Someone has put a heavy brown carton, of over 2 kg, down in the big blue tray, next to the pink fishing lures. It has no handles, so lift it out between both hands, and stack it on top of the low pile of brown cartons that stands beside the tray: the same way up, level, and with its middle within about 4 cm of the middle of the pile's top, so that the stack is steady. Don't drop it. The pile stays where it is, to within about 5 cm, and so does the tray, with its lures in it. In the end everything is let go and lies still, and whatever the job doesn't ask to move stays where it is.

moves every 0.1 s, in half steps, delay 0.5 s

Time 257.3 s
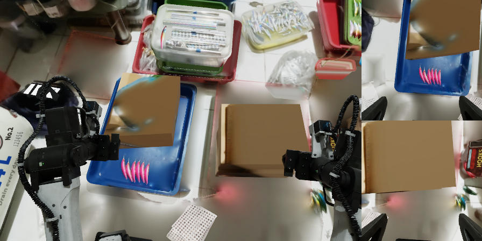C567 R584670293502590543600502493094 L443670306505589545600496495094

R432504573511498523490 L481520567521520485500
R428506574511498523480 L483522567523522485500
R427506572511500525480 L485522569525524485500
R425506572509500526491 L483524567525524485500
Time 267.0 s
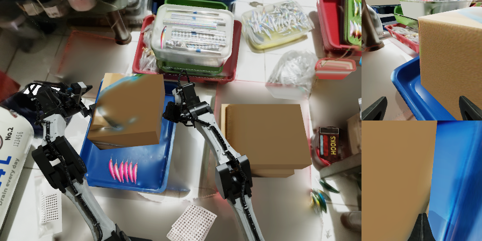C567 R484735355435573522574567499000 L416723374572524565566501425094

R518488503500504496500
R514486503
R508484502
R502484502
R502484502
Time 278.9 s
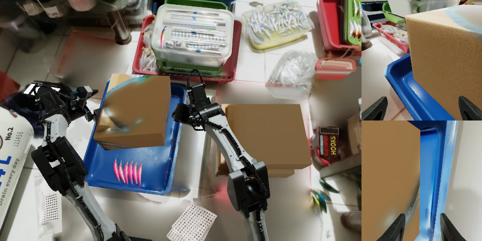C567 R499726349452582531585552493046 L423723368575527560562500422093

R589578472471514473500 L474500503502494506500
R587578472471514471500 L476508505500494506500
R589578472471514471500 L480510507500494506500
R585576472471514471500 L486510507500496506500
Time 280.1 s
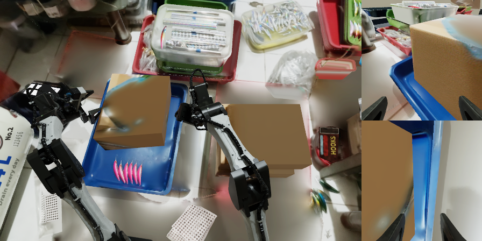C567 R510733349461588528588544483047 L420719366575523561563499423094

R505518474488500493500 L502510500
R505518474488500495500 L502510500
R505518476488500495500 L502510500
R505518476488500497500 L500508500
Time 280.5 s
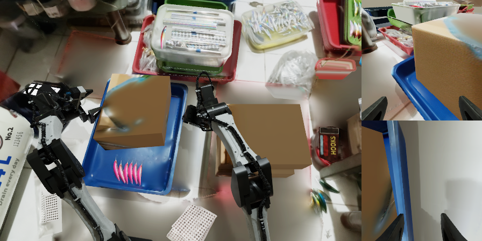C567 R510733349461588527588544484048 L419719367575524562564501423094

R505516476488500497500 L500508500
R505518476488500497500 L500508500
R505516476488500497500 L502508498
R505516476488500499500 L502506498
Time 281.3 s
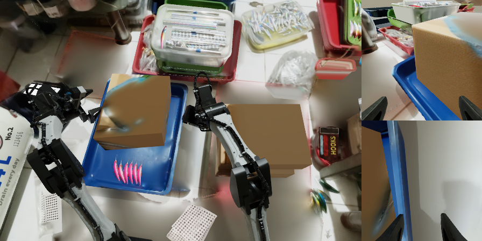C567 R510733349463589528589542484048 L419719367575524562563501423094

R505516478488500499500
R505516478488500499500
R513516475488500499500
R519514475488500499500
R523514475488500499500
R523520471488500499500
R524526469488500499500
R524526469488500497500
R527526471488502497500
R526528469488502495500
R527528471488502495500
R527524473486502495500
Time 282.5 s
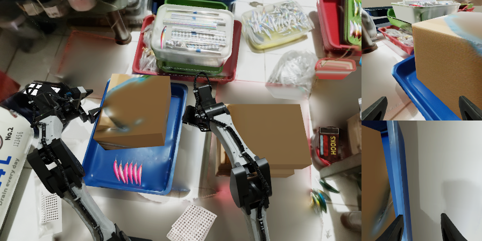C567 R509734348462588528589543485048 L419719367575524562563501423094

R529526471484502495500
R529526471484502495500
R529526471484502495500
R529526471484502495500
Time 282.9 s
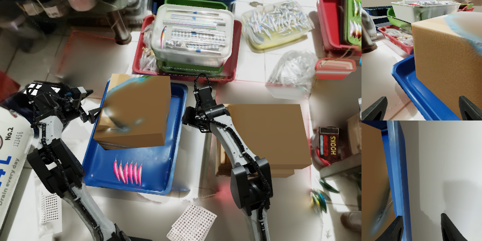C567 R509734348462588529589544485048 L419720367575524562563501423094

R529526471486502495500
R529526471484502495500
R529526471484502495500
R529526471486502495500
R529526471486502495500
R529528471484502495500
R529526471484502495500
R500500500500500500500
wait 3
R502482500
R502464500
R508456498
R514450495
R518452497
R522452497504500504500
R528452495504500504500
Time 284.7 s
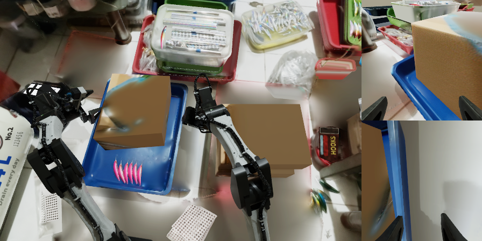C567 R509734348462588528589543485048 L419720367575524562563501423094

R534452492504500504500
R538450490504500504500
R536450494506500504500
R532452500506502504500
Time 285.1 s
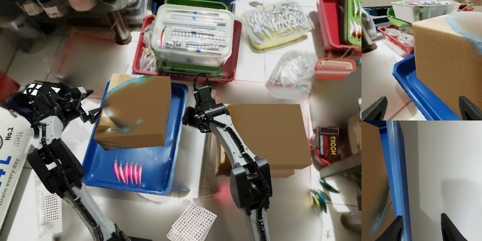C567 R509734347463589527590541485048 L419720367575524562563501423094

R528452505508502504500
R526452507508502504500
R526452507508502504500
R526452507508502504500
R526452507508502504500
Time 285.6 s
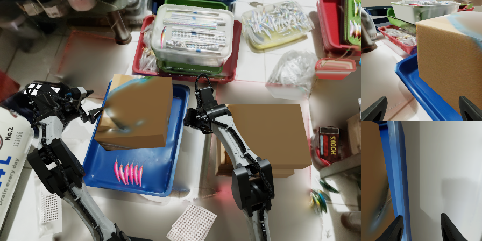C567 R511733345463590525590541485048 L419720367575524562563501423094

R526452507508502504500
R526452507508502504500
R526452507508502504500
R526452507508502504500
R526452507508502504500
R526452507508502504500
R526452507508502504500
R500500500500500500500
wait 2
R502496502
R502482502
R502466502
R502468502
R502468502
R502470504
R500470506
R500470506504500504500
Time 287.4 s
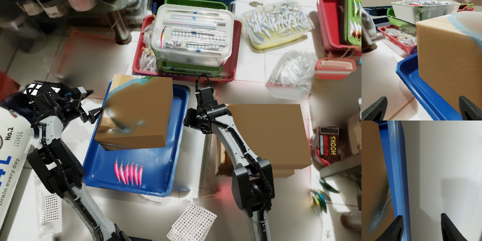C567 R511733345464590524590541484048 L419720367575524562563501423094

R500470506506500504500
R498472508506500504500
R498474510506500504500
R498474510506500504500
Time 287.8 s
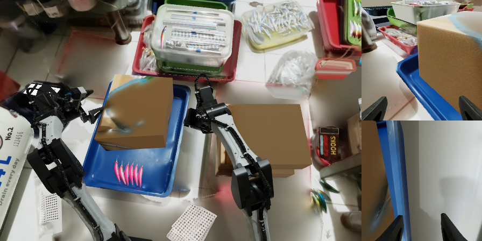C567 R511733345465591523590539484048 L419720367575524562563501423094

R498474510508500504500
R497476512508500506500
R497478512508500506500
R497478512508500506500
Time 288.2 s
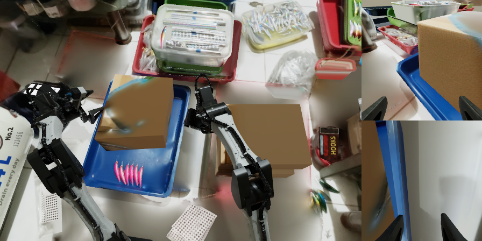C567 R511733344465591522591539483048 L419720367575524562563501423094

R497478512508500506500
R496478510508500504500
R497480512508500504500
R495484512508500504500
R489492513506498504500
R478498509506496504500
R474500507506496504500
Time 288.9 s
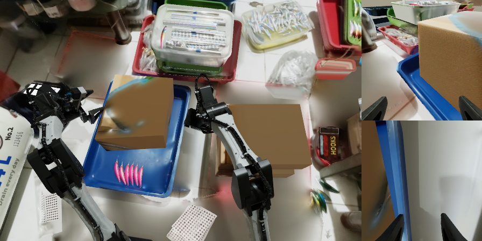C567 R512732344465591521591539483048 L419720367575524562563501423094

R478500509506496504500
R480500507506496504500
R484502505
R490504502
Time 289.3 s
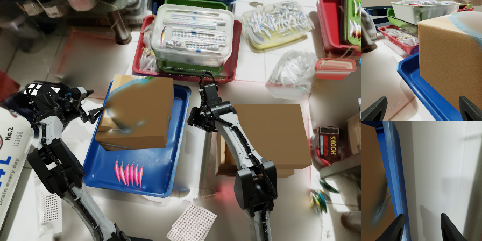C567 R515730344466591522590539481048 L419720367575524562563501423094

R496504500
R500506500
R500504498
hold
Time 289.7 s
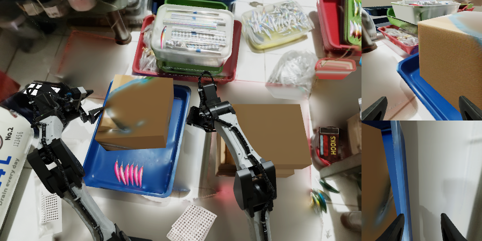C567 R513730345465590524590540483048 L419720367575524562563501423094

hold
hold
hold
hold
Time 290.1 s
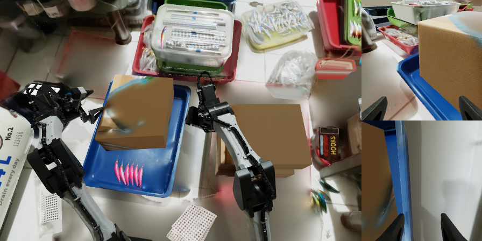C567 R513730345464590525590540484048 L419720366575524562563501423094

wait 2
R512502493496504494500
R522502491495508488500
R527504489495508486500
R531504484493510484500
R527512485493508486500
R523516489495508488500
R518514491498508492500
R514512495498506494500
R512506503502506496500
R508504508504506496500
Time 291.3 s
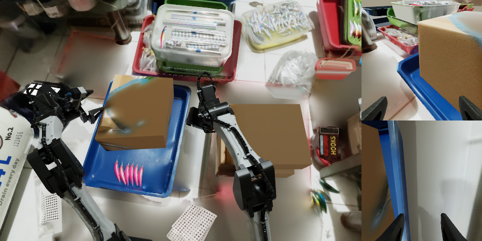C567 R514731345468592524591537482048 L419720366575524562563501423094

R510508507504506496500
R510506506504506496500
R508504508504506496500
R508502508504506496500
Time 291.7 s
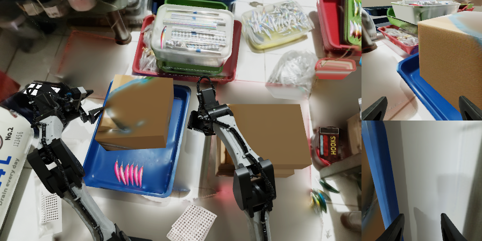C567 R515735342470593521592534481048 L419720366575524562563501423094

R508498510504506496500
R510498507502506496500
R510498506502506496500
R510498506502506496500
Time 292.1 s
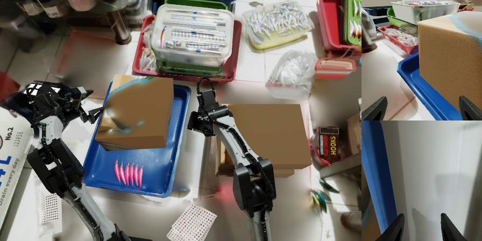C567 R516737342470593522592534481048 L419720366575524562563501423094

R510498506502506496500
R508498504502506496500
R506498504
R504498502
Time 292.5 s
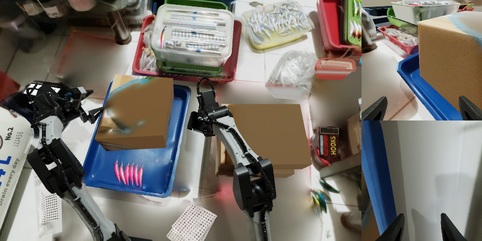C567 R515737343470593522592535481048 L419720366575524562563501423094

hold
hold
R500496500
R498494500
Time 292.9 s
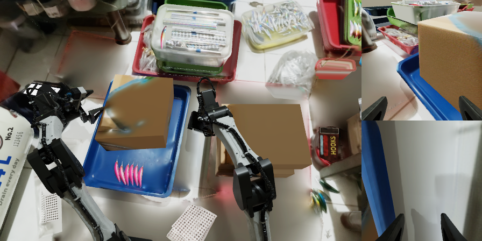C567 R516737343472593523592533480048 L419720366575524562563501423094

R498494500
R498496500
R498496500
R498496500
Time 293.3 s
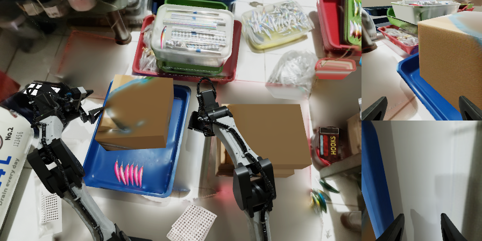C567 R517737343473593524592532479048 L419720366575524562563501423094

R498496500
R484492503500496502500 L500500500498498502500
R470490505500494502500 L498498500
R460488508502492504500
R456492508502490506500 L498496502
R444496503503488516500 L498496502
R420484508507482528500 L498496502
R402474509512478537500 L498496500
R384466510518474545500 L500496500
R378466512518472549500 L504496500
R376464510519470551500 L506494502
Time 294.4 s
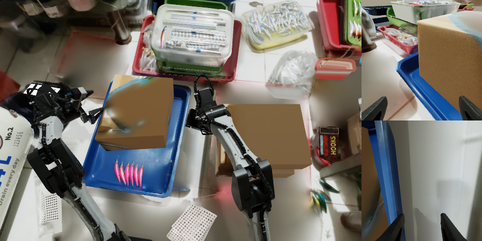C567 R514734345473592527593533481048 L419720366575524562563500423094

R376460508518470549500 L508490502
R380462506518470547500 L508484504504502504500
R398470503514474539500 L514478503506504504500
R416476500512478533500 L518472503506504504500
R430482497507482528500 L520470503506504504500
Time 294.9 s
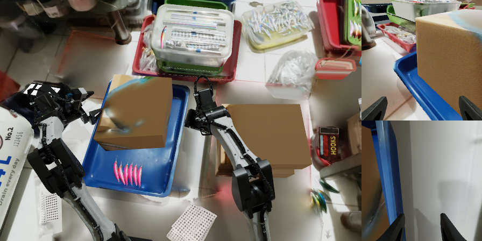C567 R512734346467590528591539484047 L419722366575525562564498423094

R438488495505484524500 L522470503506504504500
R446488495503486522500 L520468503506506504500
R444488495503486522500 L520470503506506502500
R450490494503486520500 L520470503506506502500
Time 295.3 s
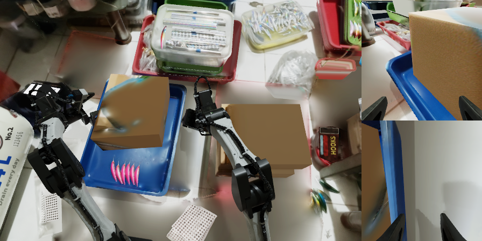C567 R509735347461587530589545487047 L420723366574526562564497424094

R456492494501488518500 L520468505506506502500
R460496494501488516500 L520466505506506502500
R464498494499490514500 L522466505506506502500
R468500494499490514500 L520466503506506502500
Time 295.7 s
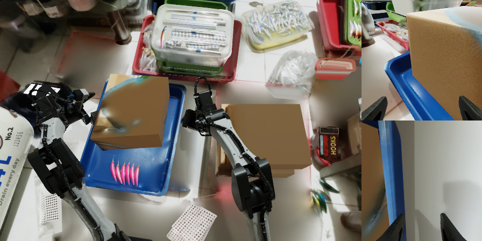C567 R509736347460587530588545487047 L420723365574526562565498424094

R468500494499490514500 L520468503506506502500
R468500494499490514500 L520468503506506500500
R468500494499490514500 L520470503506506500500
R468500494499490514500 L520470501506506500500
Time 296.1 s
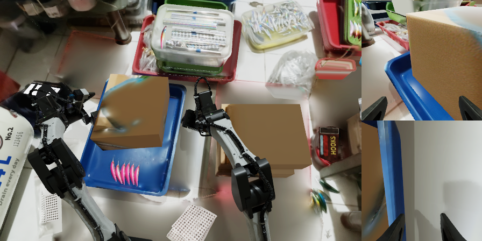C567 R508736347460587530588545487047 L420723366574527562565498424094

R468500494499490514500 L520472501506506500500
R468500494499492512500 L520476501506506498500
R470498493499492512500 L520482499504506496500
R470498493499492512500 L518488499502506494500
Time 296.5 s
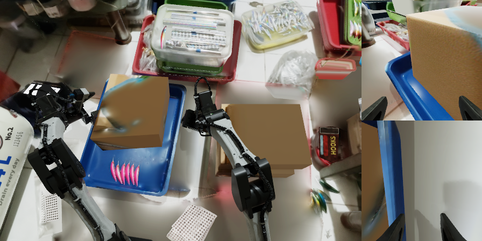C567 R508736347460587530588545487047 L420722366573527562565499424094

R472498493498492510500 L516490497502506494500
R472498495500492510500 L516490497502506494500
R474498495500494508500 L514490497502506494500
R474500495500494508500 L512490497502504494500
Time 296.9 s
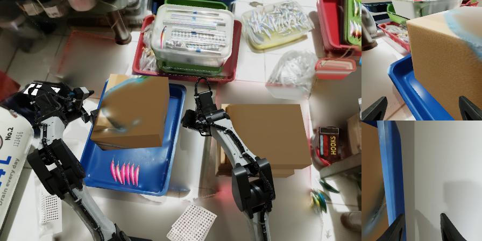C567 R508736347459586530588546487047 L420720366573528563565502424094

R474500495500494508500 L512490497502504494500
R474500495500494506500 L512492497502504494500
R474498495500494506500 L510492498502504494500
R474498495500494506500 L510492498502504494500
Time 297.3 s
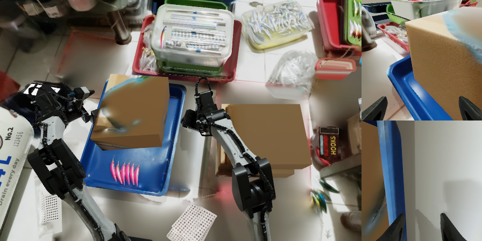C567 R508736347458586529587547487047 L421720366573528562564503424094

R474498495500494506500 L510492498502504494500
R474498495500494506500 L510492498502504494500
R474498497500494506500 L510492498502504494500
R474498495500494506500 L510492498502504494500
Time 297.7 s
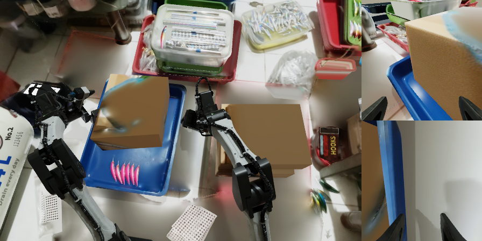C567 R508736347457586529587548487047 L421720366573528562564503423094

R474498495500494506500 L510492498502504494500
R474498495500494506500 L510492498502504494500
R472490497502492508500 L524494499500508492500
R470480501504492510500 L538498500499512488500
R462476500507490512500 L554496499499514486500
R454472500509488514500 L570494499497518484500
R450468500509488514500 L588496498497522482500
R446466501511486515500 L596496493495524482500
R442464503511486515500 L594496489493522480500
R440460503513486515500 L585496486493522480500
R430456503515484517500 L579488482491520478500
R422452502517482519500 L589480480491524474500
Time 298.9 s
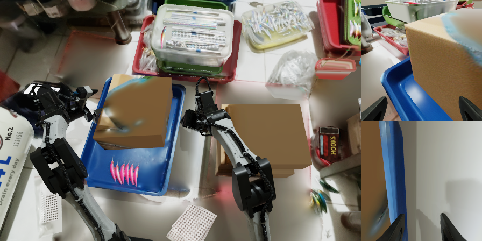C567 R507735346455584528586550488047 L427719367576526559560503420094

R420450502517482521500 L597474475491528470500
R416448502517480521500 L605466473490530466500
R416448502517480521500 L607460473490530464500
R416448502517480521500 L609452471488532465500
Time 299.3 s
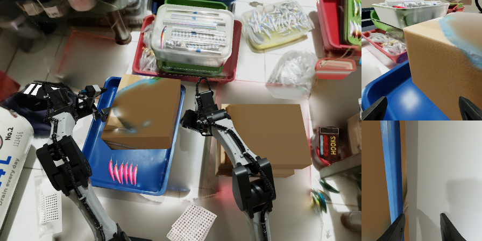C567 R507736346454584528586550488046 L433719367580525555556502417094

R418448502517480521500 L611448471484530463500
R418448502517480521500 L613446470482530463500
R416448502517480521500 L615450470476528463500
R418448502517480521500 L613460470472528465500
R418446502519480523500 L611474473464524468500
R416446502521480523500 L607488473458520470500
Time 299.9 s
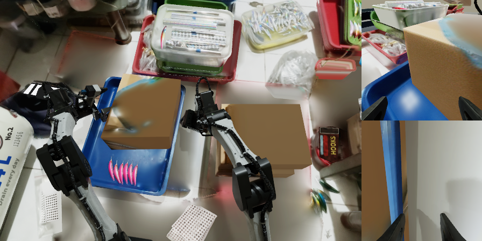C567 R507736346454584528586550488046 L433718367580524555556502417093

R416444502527482527500 L605500473453516472500
R416440504533482528500 L605508473447514473500
R418428506542484530500 L605518471443510473500
R420422508548484530500 L601532471439506473500
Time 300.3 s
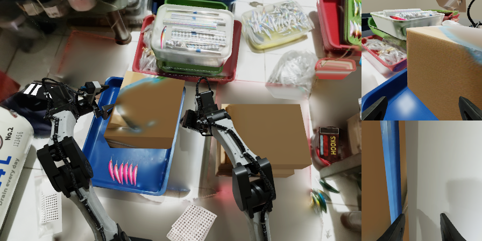C567 R507736346454584528586550488046 L437711367583520552554498416093

R422422510548484530500 L595546471435502471500
R422420512545484528500 L589558474433498471500
R424422512539484526500 L579572474430494469500
R425424514535484522500 L573580476430494469500
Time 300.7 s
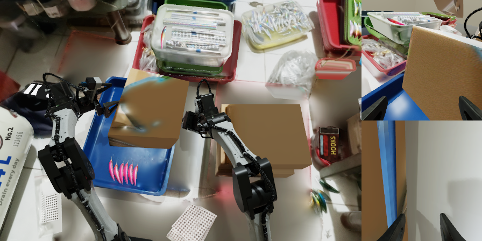C567 R507737346451581532584554490046 L441706366584520550553486417093

R425426514531484522500 L569584477431496471500
R427426514531484520500 L567588477431498471500
R427426514529484521500 L567586477433498473500
R427426514529484521500 L567586475433498473500
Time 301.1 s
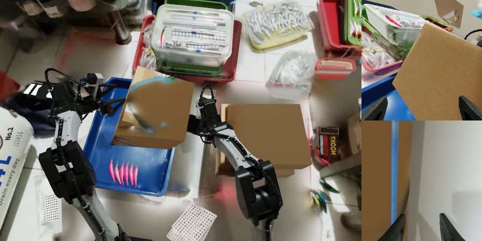C567 R507737345449576540582558495045 L445703364584519551554464424093

R427426514529482521500 L569584473435498473500
R427428514529482521500 L569582471435500473500
R427428514529484521500 L569580471437500473500
R427428514527484521500 L571576470439502475500
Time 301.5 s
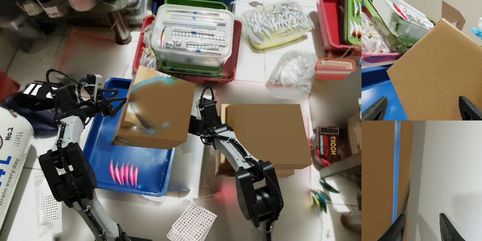C567 R507737345449575542581558495045 L446705362584518552551440439093

R429428514527484521500 L571574468441502475500
R429428514527484521500 L571570468443504475500
R429428514527484519500 L571566468445504477500
R429428514527484519500 L571564468447506477500
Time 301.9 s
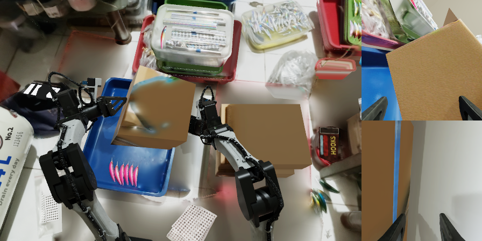C567 R507737345449575542581558495045 L447708359584518551543419459093

R431430513527484519500 L571560470451506478500
R431430513527484519500 L569558471455508478500
R431430515527484519500 L567556473459508482500
R433432515527484519500 L565552475463510484500
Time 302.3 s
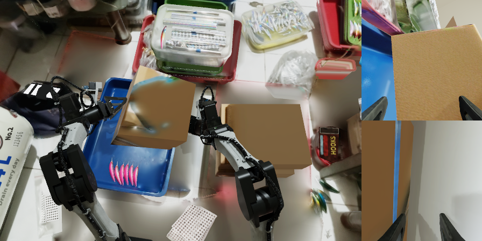C567 R507737345449575542581558495045 L449709357584518551531407482093

R435434515527486517500 L559542479471510485500
R439436515525486517500 L551534481477508487500
R443440515525488515500 L541522488484508491500
R449444517523490515500 L534512492492506494500
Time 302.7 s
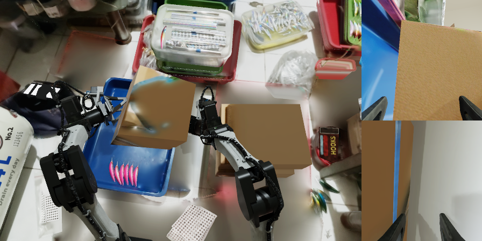C567 R507737345449575542581558495045 L450710354585517550519402501094

R453448516523492513500 L522492497494504496500
R459452516521492511500 L510474500494500500500
R465458518520494509500 L502462502494496502500
R471462517518496507500 L494454506496494504500
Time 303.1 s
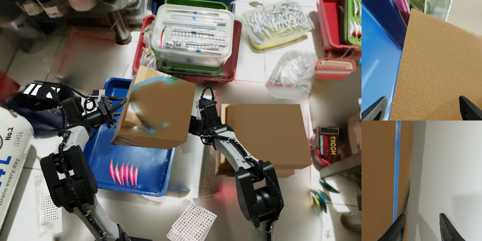C567 R507737345449575542581558495045 L451710353586515548510401513094

R477466517516498505500 L494456508
R481470517516498505500 L494460508
R487474517514500503500 L496464506
R491476516514502501500 L496468506506500500500
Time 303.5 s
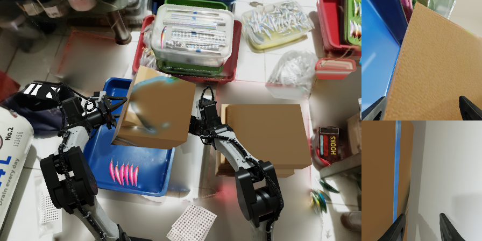C567 R507737345449575542581558495045 L452709352586516548508402520095

R495480516512502501500 L496476506506500500500
R497482516512502499500 L496484506506500500500
R497482516512504499500 L496484506506500500500
R497482516512504499500 L496490506506500500500
